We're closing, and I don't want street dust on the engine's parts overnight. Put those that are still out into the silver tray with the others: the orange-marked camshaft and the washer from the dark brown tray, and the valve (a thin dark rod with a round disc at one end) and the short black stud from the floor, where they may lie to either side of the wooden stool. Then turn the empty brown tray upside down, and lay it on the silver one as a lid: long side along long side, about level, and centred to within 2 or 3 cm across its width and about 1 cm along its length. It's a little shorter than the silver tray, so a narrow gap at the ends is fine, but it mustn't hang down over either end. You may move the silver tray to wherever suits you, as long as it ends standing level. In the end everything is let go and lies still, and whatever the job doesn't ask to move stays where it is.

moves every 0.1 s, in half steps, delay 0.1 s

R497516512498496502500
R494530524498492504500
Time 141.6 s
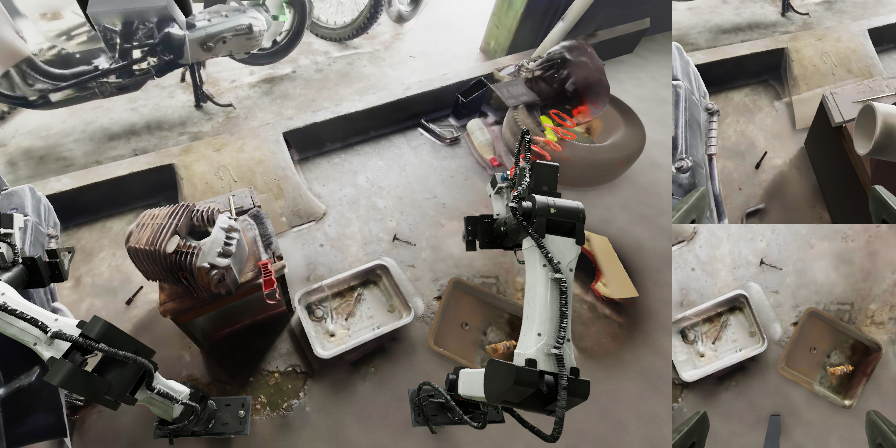C555 R579669363498590543600501503094 L354668354497556583600498505094

R493552542498486504500
R490562555500480504500
R485566567504474504500
R483564573510470505500
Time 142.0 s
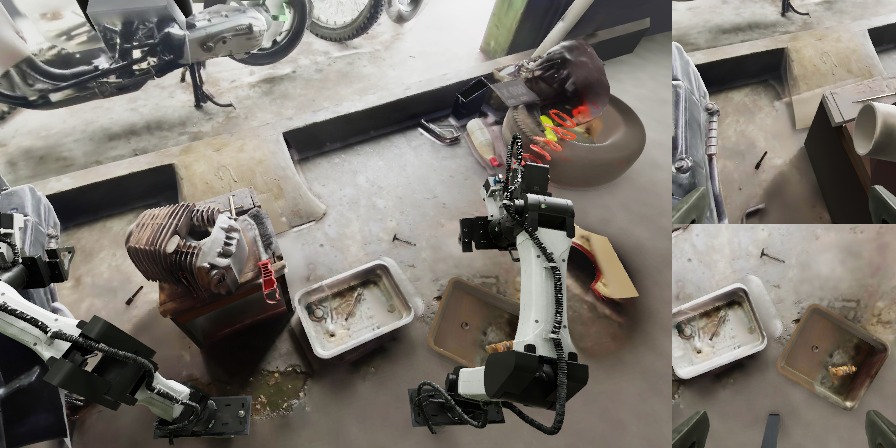C555 R580677367496592539600502506094 L354668354497556583600498505094

R481562573512468505500
R477562575512466505492
R477562575514466505492
R475564575514466505495
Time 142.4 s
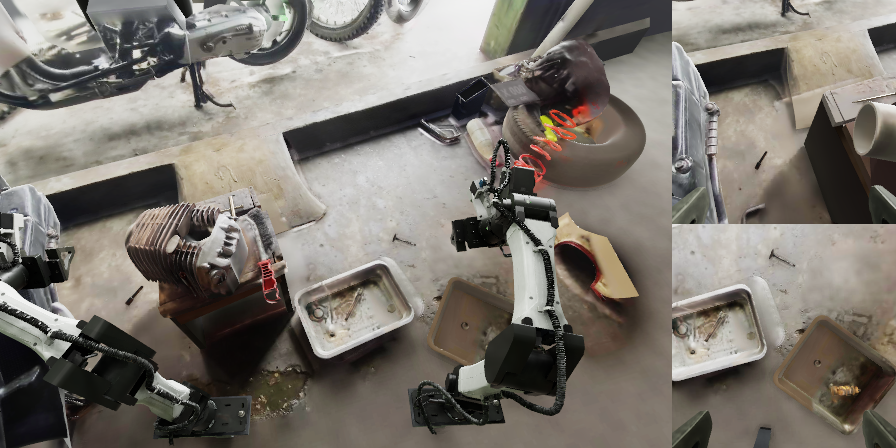C555 R579689376490592538598503518089 L354668354497556583600498505094

R476544557512472505500
R476544557512472505495
R478548559512472505495
R476566563510470505500
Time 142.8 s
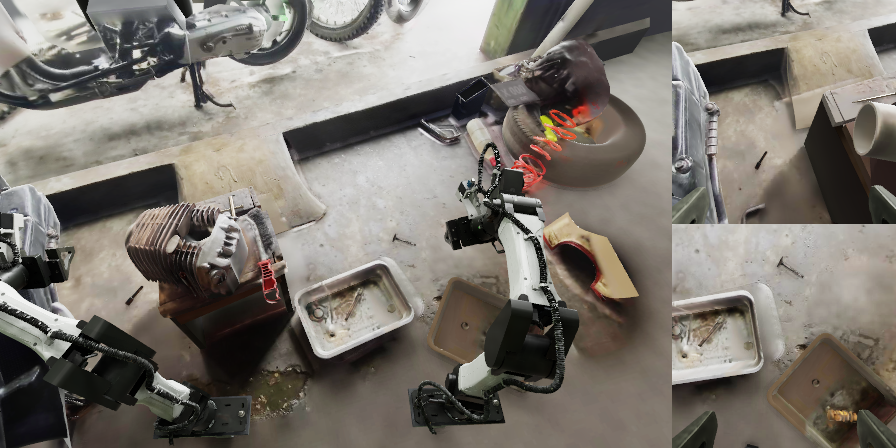C555 R578698384486591539596503528083 L354668354497556583600498505094

R479554549508474507500
R477552551510474507495
R476550555512472507495
R476564561512470507500
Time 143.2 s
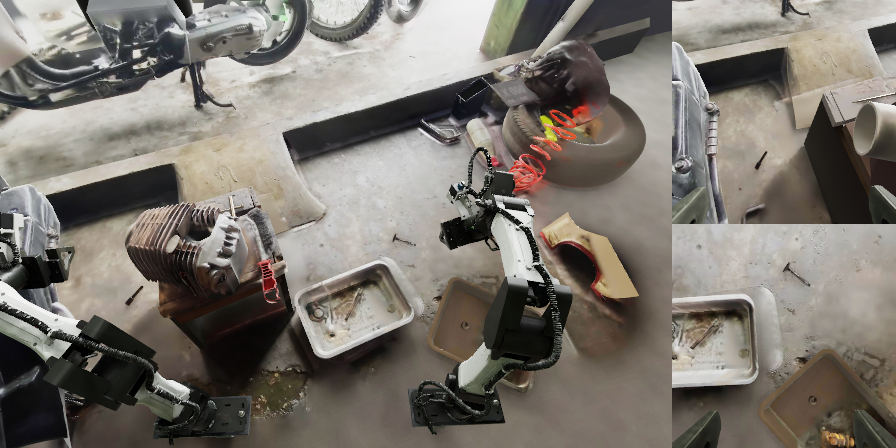C555 R577707390481590539593503537079 L354668354497556583600498505094

R477554545508474507500
R477546551512474505494
R478538565518472505494
R477544579520470505500
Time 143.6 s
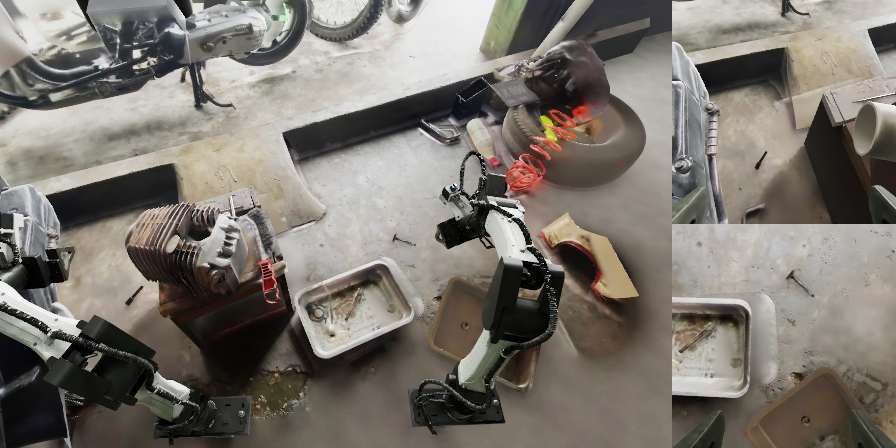C555 R576717398477589539588503547072 L354668354497556583600498505094

R475554580518468505495
R475550580520468505495
R475548578522468505500
R476530561520474505500
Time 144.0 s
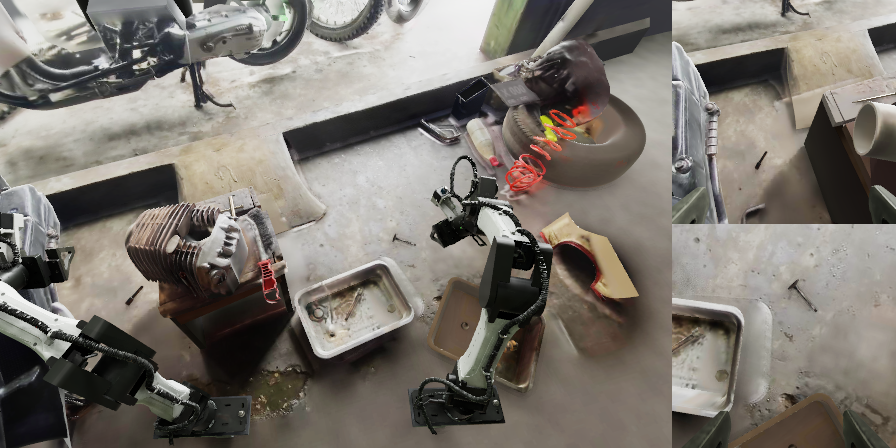C555 R575729406472588538583502555068 L354668354497556582600498505094

R476534559518474505495
R474540560518472505495
R473554568518470507500
R475544550514474507500
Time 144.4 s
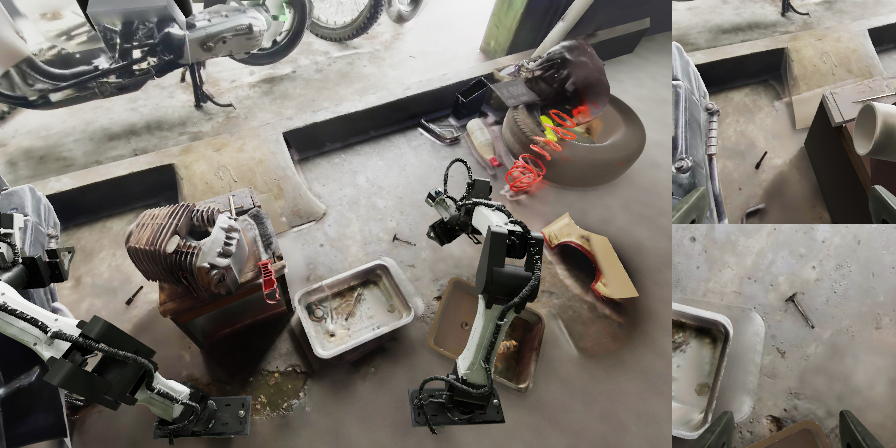C555 R574737413469586539578500563063 L354668354497556582600498505094

R473544548514474507500
R472542554516472507500
R470554564518470507500
R473546546514474507500
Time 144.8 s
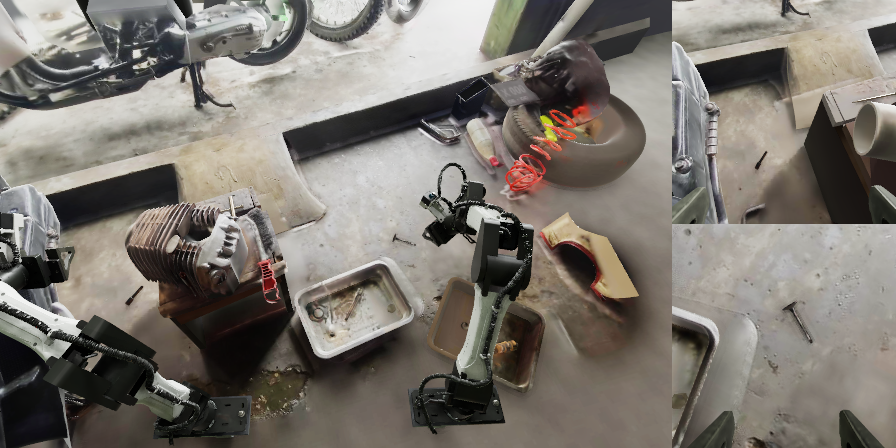C555 R573747420465585539572498569063 L354668354497556582600498505094

R471552540512474507495
R471552546514474507495
R468560558518472507500
R469550540514476507500
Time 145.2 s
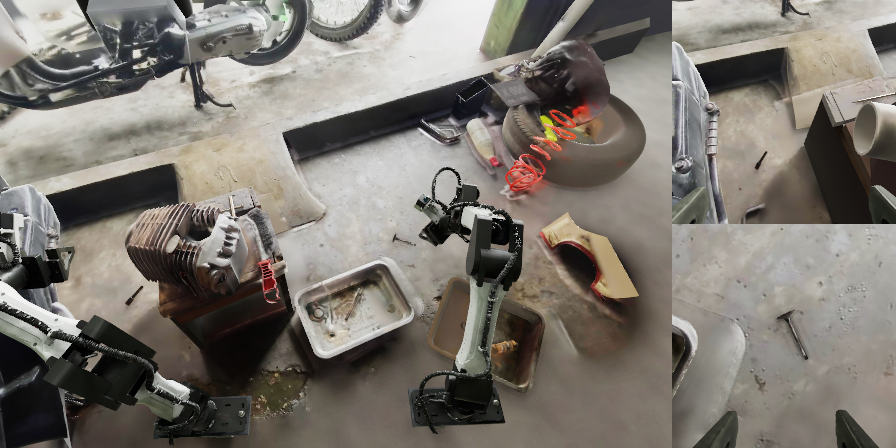C555 R572757426461584539565496575059 L354668354497556582600498505094

R468554534511476509500
R468552534511478509500
R467552540513478509500
R466550528509480509500
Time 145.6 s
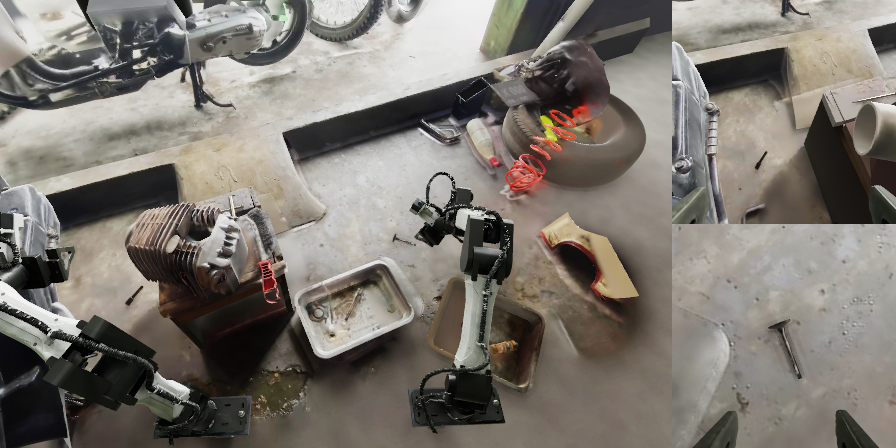C555 R571766431458582539560493580059 L354668354497556582600498505094

R467544520507482509500
R471534518508486507500
R473526516508488507500
R475524512506488506500
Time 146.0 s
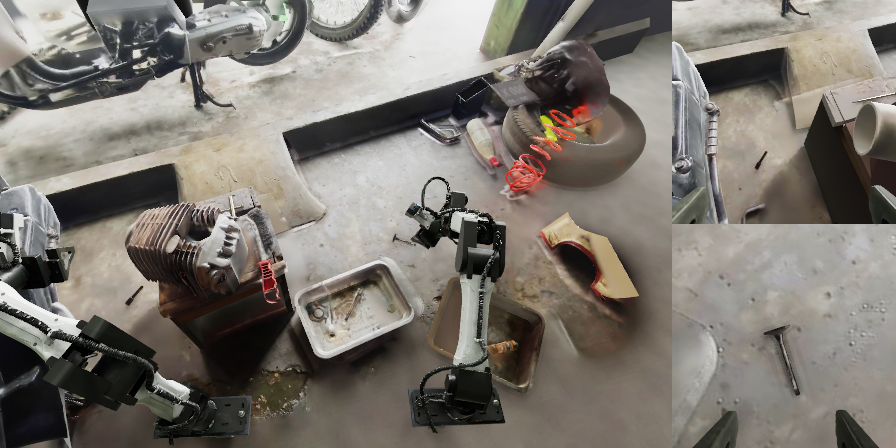C555 R569774434456581538556492582059 L354668354497556582600498505094

R477522511505488508500
R477522509503490508500
R478518505503490508500
R480516505502492506500
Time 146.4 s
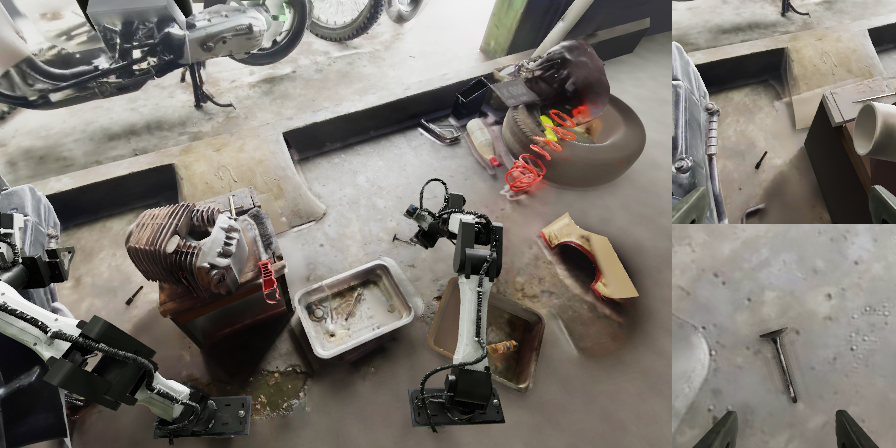C555 R568777435456581538555491583059 L354668354497556582600498505094

R482518503502494506500
R484516503502494506500
R482514501500494506500
R482512501500494506500
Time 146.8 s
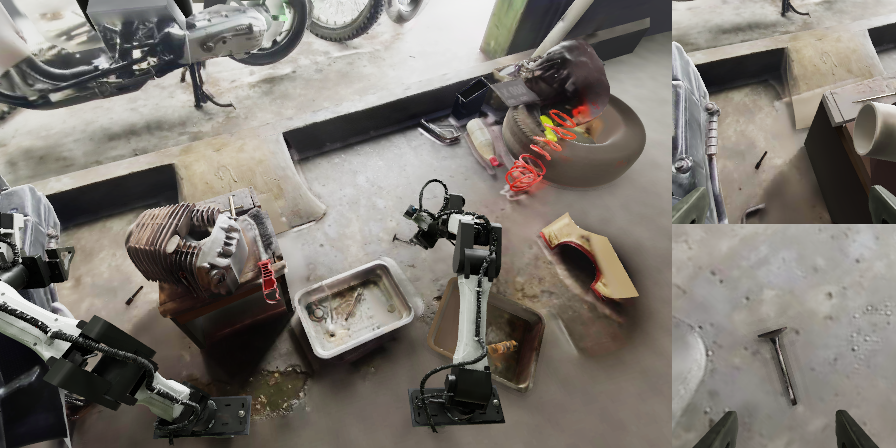C555 R568778436456581538555491583059 L354668354497556582600498505094

R482508501500494506500
R482508499500494506500
R482510497500494506500
R482510497500494506500
R482510497500494506500
R482510497500494506500
R482510497500494506500
R482508497500494506500
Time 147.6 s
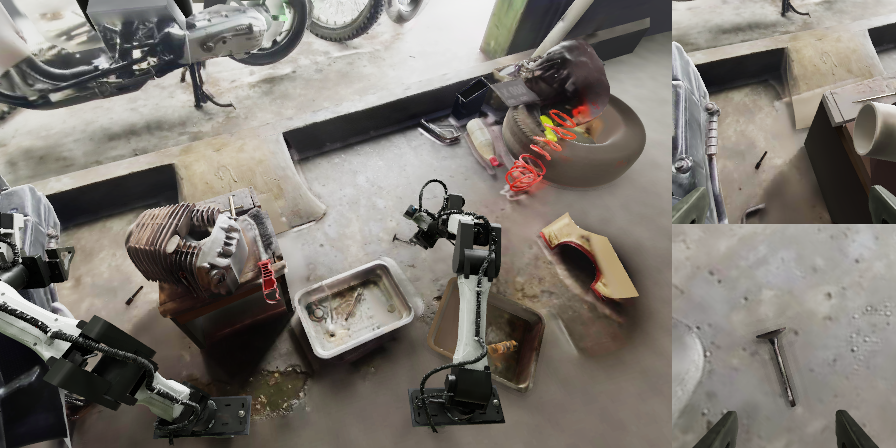C555 R568779436456581538554491583059 L354668354497556582600498505094

R486504499500496506500
R490500499
R496496502
R496498500
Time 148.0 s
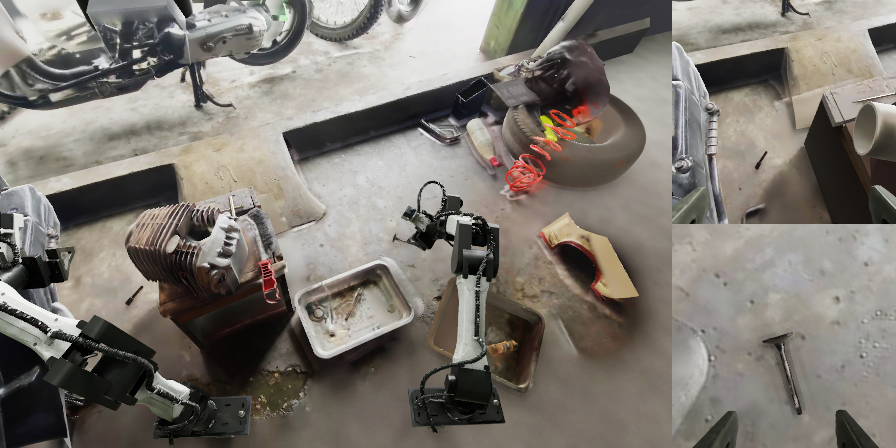C555 R567780436454580537554492584059 L354668354497556582600498505094

hold
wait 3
R495510508
R495522514500500500500
R487550517
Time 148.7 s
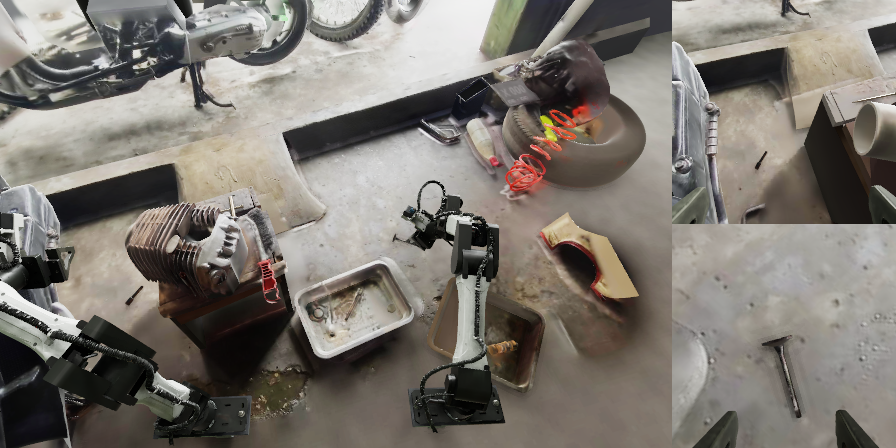C555 R566780437453580538553491584059 L354668354497556582600498505094

R481568513498502498500
R484564507
R486556505496504498500
R493540512498506498500
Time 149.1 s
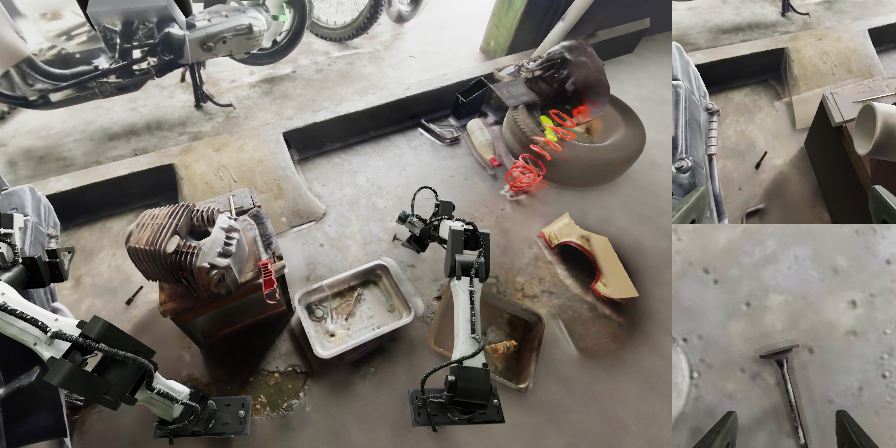C555 R562791438452580536551492586059 L354668354497556582600498505094

R501524518500506496500
R501524510496506496500
R500526502494506498500
R500528496490506497500
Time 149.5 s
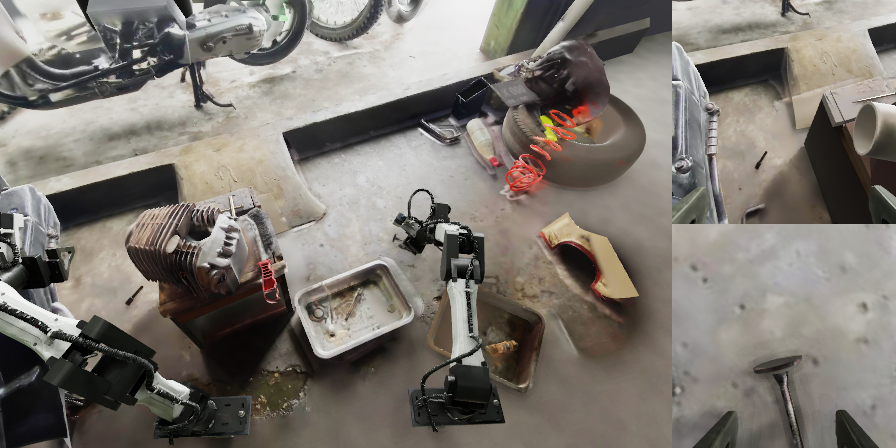C555 R561794440452579538551490586059 L354668354497556582600498505094

R501526488488508497500
R501524488488508497500
R503522490488508497500
R505520490490506495500
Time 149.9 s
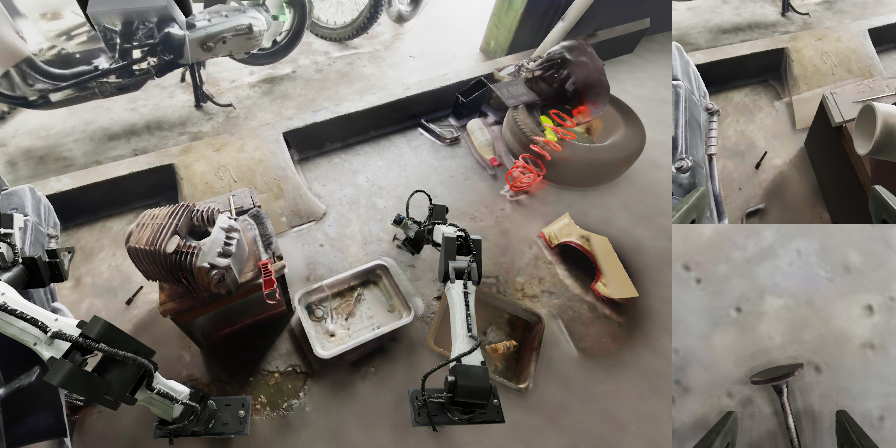C555 R560796441451579538551491585059 L354668354497556582600498505094

R507518488490506495500
R505512490492504497500
R502508496496504500500
R502506496
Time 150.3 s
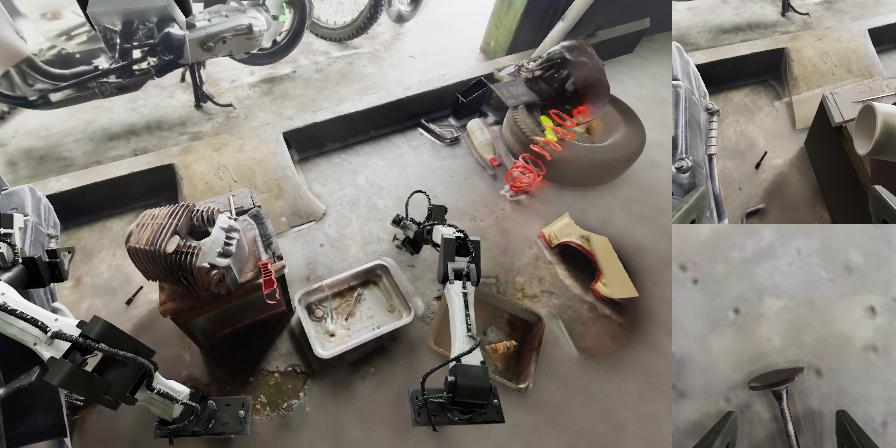C555 R560797441451579538551491585059 L354668354497556582600498505094

R502506494
R502506494
R502506494
R502506494
R502506494
R502506494
R502506494
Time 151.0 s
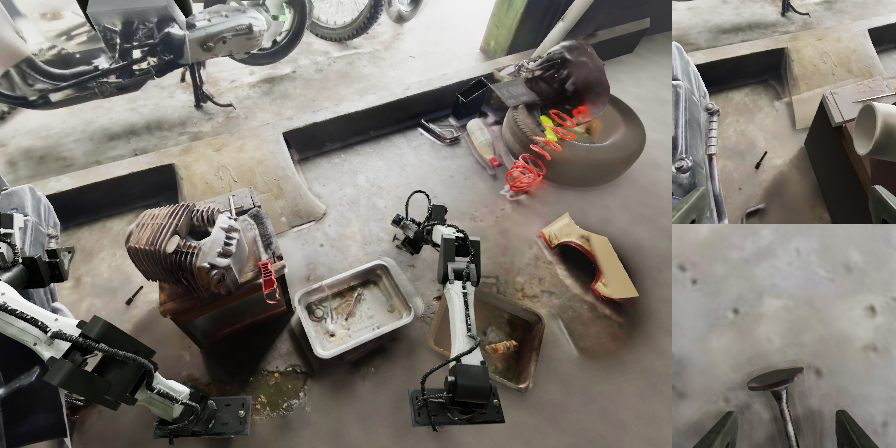C555 R560797441451579538552491585059 L354668354497556582600498505094

R502506494
R502506496
R502504498
hold
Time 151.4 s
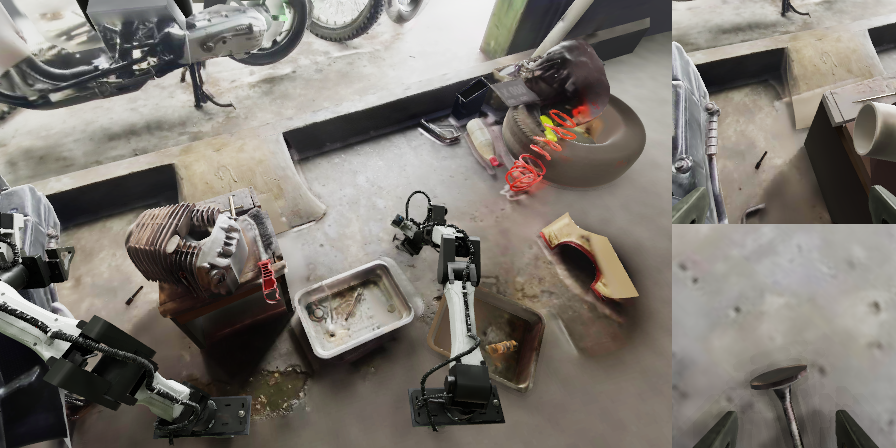C555 R560798441451579537552492585059 L354668354497556582600498505094

R502502500500500498460
R502502500500500498460
R502502500500500498461
R502502500500500498476
